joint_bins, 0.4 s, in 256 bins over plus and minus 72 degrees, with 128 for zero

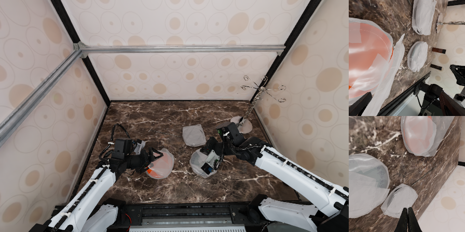R joints 35 71 56 -39 -15 -110, 241 -80 173, 31 55 -77, 39 67 63, 0. L joints -10 59 31 -28 45 -45, 214 145 127, 28 -76 -58, 19 -55 81, 96. Camera -58 62 795, 64 -1 -77, -1 -100 1

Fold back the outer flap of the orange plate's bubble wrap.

128 128 128 128 128 128 0 87 136 137 145 100 93 247
